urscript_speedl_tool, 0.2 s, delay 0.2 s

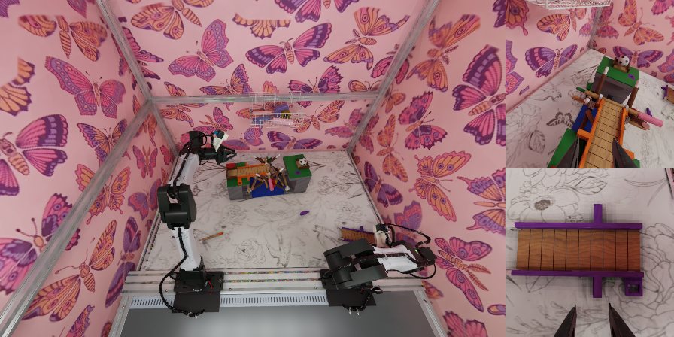R 497 833 233, 5 86 50, 99 4 -16, 29. L -101 627 616, 90 29 31, 39 -24 -89, 29. Camera 886, -1 77 64, 100 1 0

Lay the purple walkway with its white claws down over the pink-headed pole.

speedl(in_tool([-0.012, -0.003, 0.040, 0.04, -0.02, 0.02]), a=5) # right
rq_move(171) # right
speedl(in_tool([0.000, 0.000, 0.000, 0.00, 0.00, 0.00]), a=5) # left
rq_move(172) # left
